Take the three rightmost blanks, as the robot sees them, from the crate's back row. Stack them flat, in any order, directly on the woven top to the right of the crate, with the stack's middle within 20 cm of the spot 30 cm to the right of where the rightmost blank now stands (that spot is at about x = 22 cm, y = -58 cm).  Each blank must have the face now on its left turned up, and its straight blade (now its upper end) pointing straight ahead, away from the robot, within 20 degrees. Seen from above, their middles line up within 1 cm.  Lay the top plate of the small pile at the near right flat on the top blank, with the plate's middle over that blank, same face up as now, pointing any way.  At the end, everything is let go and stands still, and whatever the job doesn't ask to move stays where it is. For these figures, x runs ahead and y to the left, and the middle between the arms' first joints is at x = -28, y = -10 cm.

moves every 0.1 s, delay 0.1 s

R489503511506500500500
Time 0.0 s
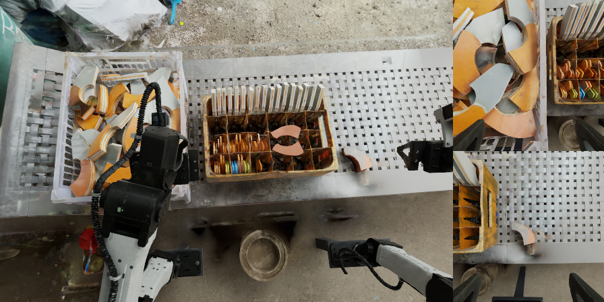C576 R622656291496590543600502504094 L470652286497587548600501504094

R479506521511500500500
R465508536519500500495
R459502547528502500495
R455498558535505501494
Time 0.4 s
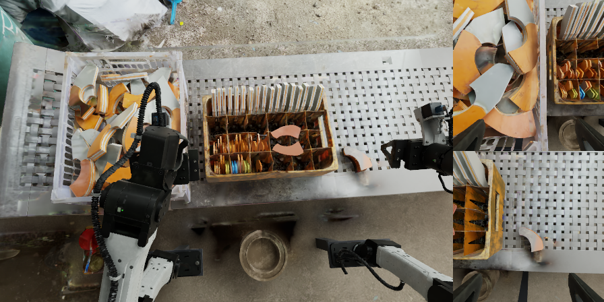C576 R611664297493587549599502510090 L470652286497587548600501504094

R454494566539507502500
R454490572542508503495
R455485574544509504500
R458482571543509504495
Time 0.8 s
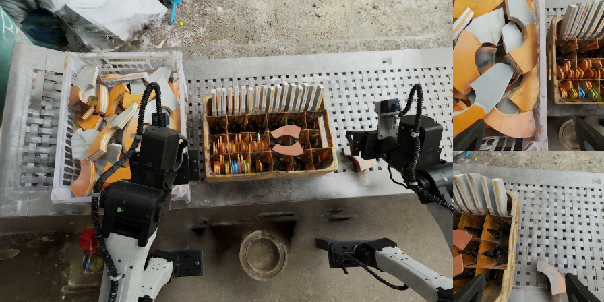C576 R594672312492571570599499512084 L470652286497587548600501504094

R461482568540508505500
R470478556535508505500
R477474546532507506500
R488470531525507505500
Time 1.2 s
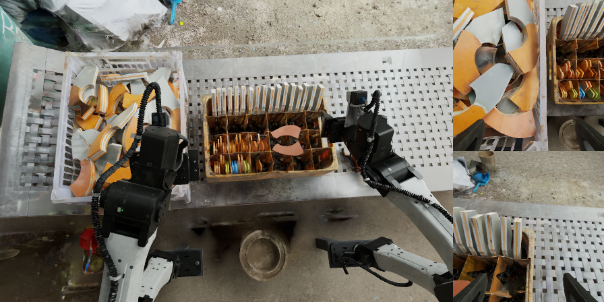C576 R582676327494550586599496510082 L470652286497587548600501504094

R495472519518505505500
R500476511513505504500
R501482507509504502500
R501487505506503502500
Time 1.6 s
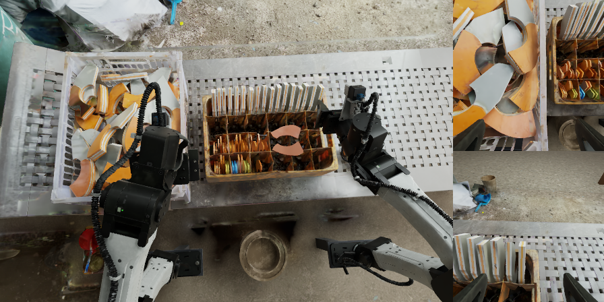C576 R580671331495540592600498507082 L470652286497587548600501504094

R500490504505502501500
R499492503504502501500
R499495502503501501500
R500498501
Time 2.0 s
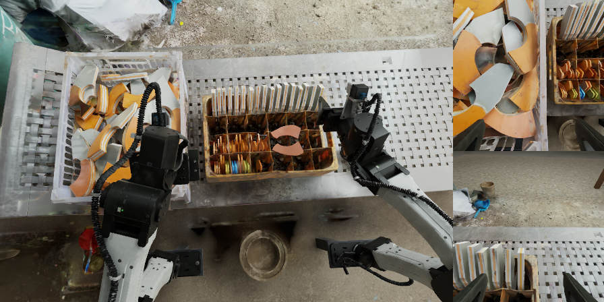C576 R580669332496536593600499505082 L470652286497587548600501504094

hold
R500503500
R501503500
R500503500
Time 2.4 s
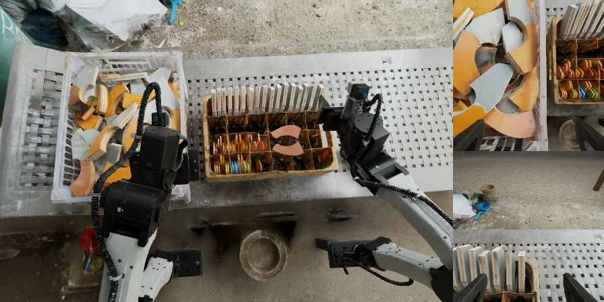C576 R580669333496535594600499505082 L470652286497587548600501504094

R501503500
R501502500
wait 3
R497504513506500500465
R495507526513501500465
R493510534517501500460
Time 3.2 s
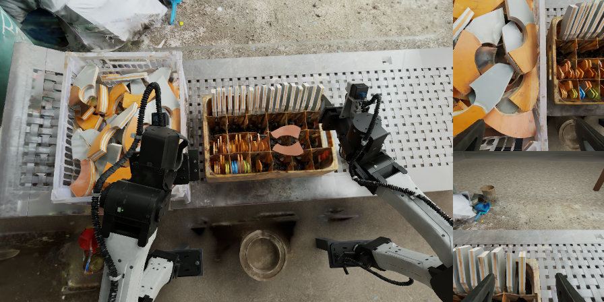C576 R579671335496532594600500505047 L470652286497587548600501504094

R495504536520501500474
R499491527519501501485
R502484518516501501500
R502484509512501501500
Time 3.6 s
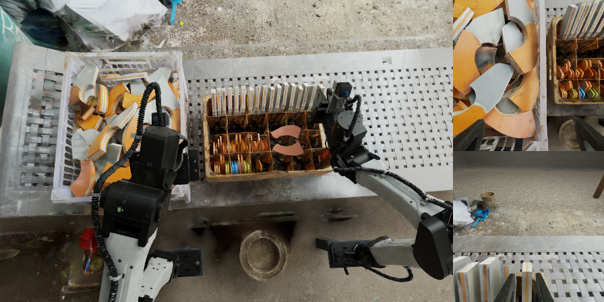C576 R577679344496523597600499504023 L470652286497587548600501504094

R502490505509501500500
R502495503505501499500
R503497502503501498500
R503495502503501498500
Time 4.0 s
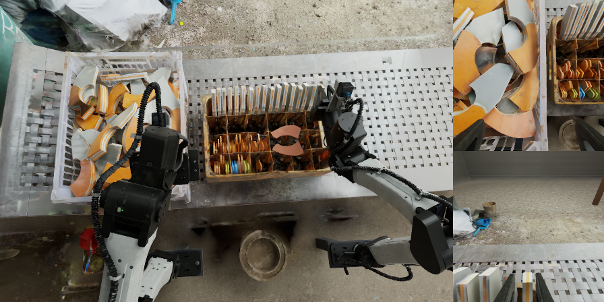C576 R577678345496518598600501504023 L470652286497587548600501504094

R503495502503500498500
R503496502502500497500
R503498502501500497500
R502498501
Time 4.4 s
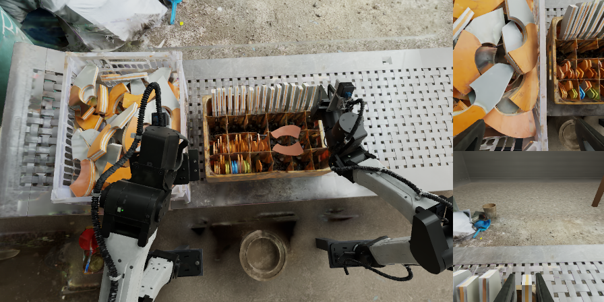C576 R578677345496516599600500504023 L470652286497587548600501504094

hold
hold
hold
hold
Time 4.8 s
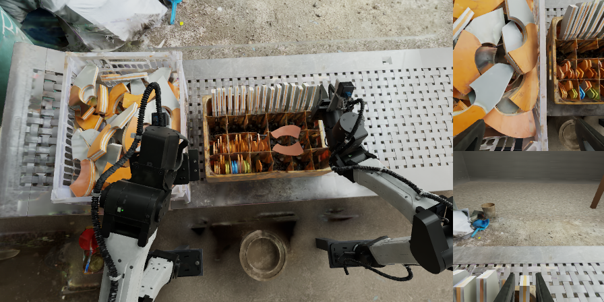C576 R578677345496516599600498504023 L470652286497587548600501504094

R500502501
R499505501
R499513500
R499520500
R499525499
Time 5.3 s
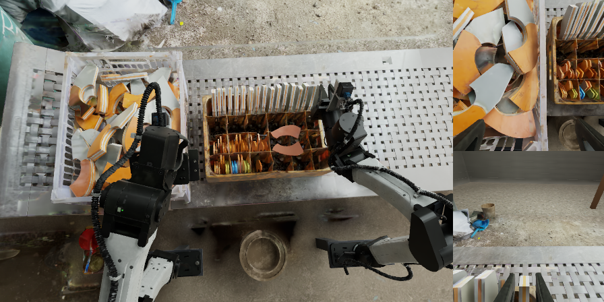C576 R578680345496516599600498504023 L470652286497587548600501504094

R499524499
R498517499502500501493
R498510500502500501493
R498502500
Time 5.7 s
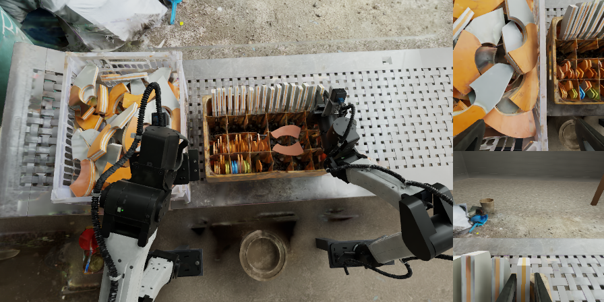C576 R578688345497517598600498504016 L470652286497587548600501504094

R498499499
R498498499
R498500498
R499501498
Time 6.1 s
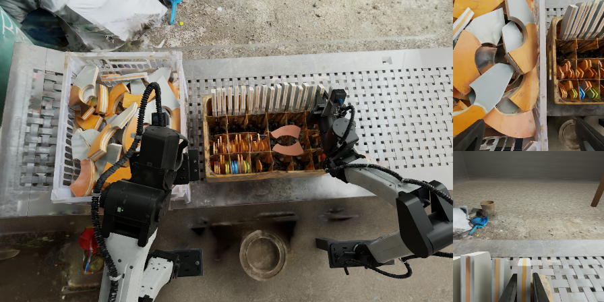C576 R578687346496515599600498504016 L470652286497587548600501504094

R499502498
hold
hold
hold
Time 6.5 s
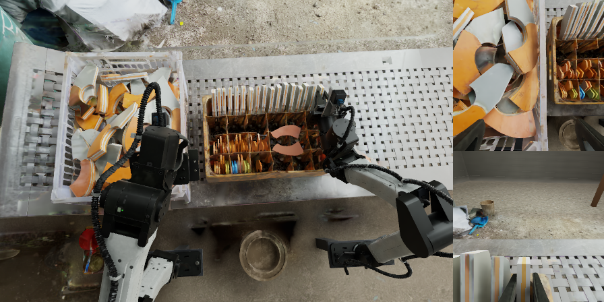C576 R578687345497516599600498504016 L470652286497587548600501504094

hold
R500500500500500501484
R500500500500500501484
R499500500500500501489
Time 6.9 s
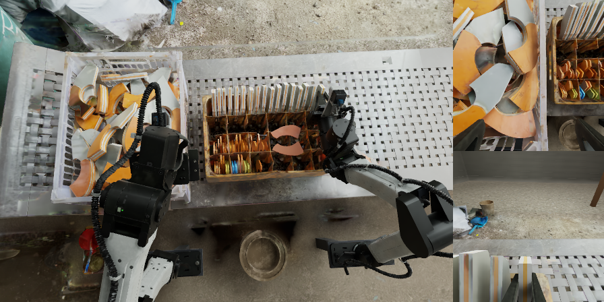C576 R578687345497515599600498503012 L470652286497587548600501504094

R499500500500500500489
R500500500500500500489
R499484500503500501490
R499467500506500501490
R499447500504500501490
R500427500502500500490
R500402500
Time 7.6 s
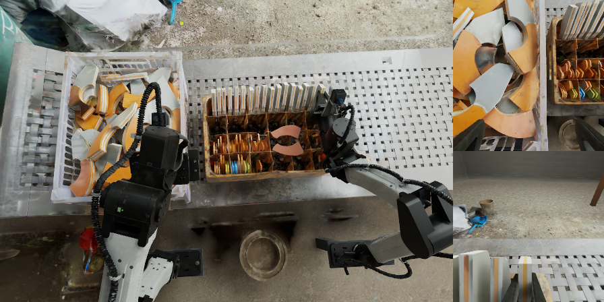C576 R578684346497518598600497503012 L470652286497587548600501504094

R500387499504500502490
R503398498502500502490
R505414497499500501490
R521436495495499503490
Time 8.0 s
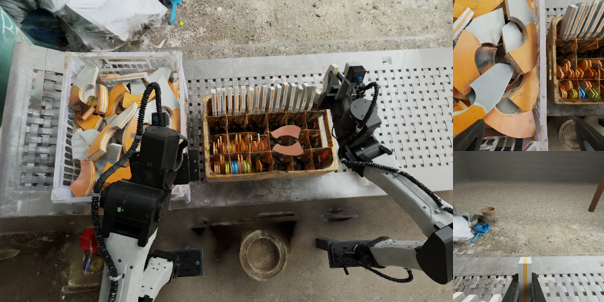C576 R577655348497515599600499503012 L470652286497587548600501504094

R535455493491498504490
R554480484482496510490
R561494476475493516490
R564509462467489523490
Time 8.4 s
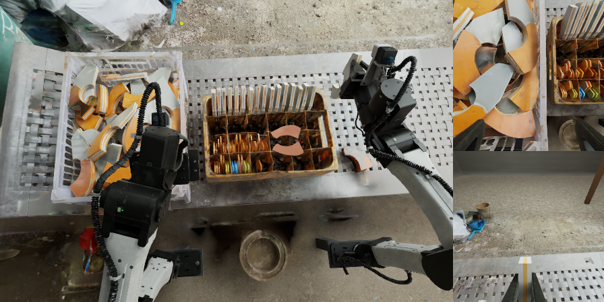C576 R595652347500532595600503499012 L470652286497587548600501504094

R562518453461486528490
R553529450459484531490
R542537450459483532490
R529556456459481531490
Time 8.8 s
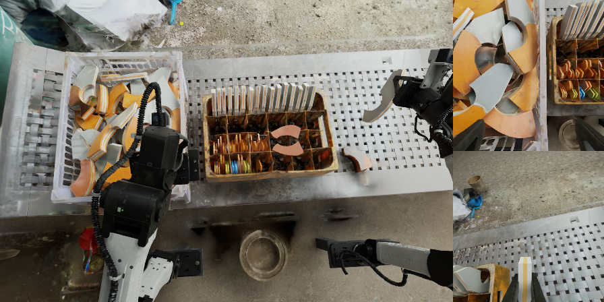C576 R625659338489561578596527493012 L470652286497587548600501504094

R524572459459481531490
R522580459461481530490
R524577460464483530490
R522571464469485528490
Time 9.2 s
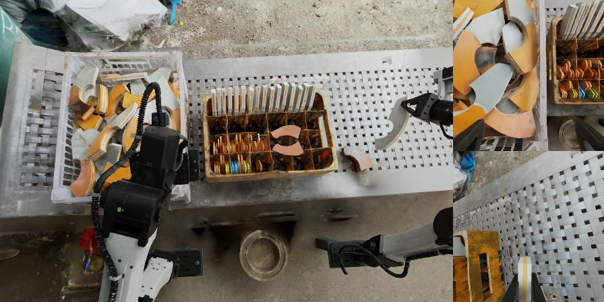C576 R641688330464582544588546485012 L470652286497587548600501504094

R517566467472487527490
R506554471478489524490
R497543475482491522490
R488526479487494518490
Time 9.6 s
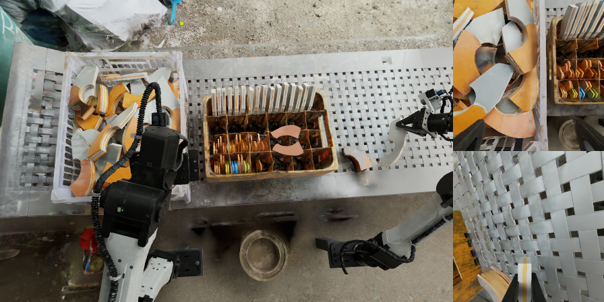C576 R652716324449584519581555479012 L470652286497587548600501504094

R484516485490496516490
R483509487493497513490
R486512489493498511490
R485509490494498510517
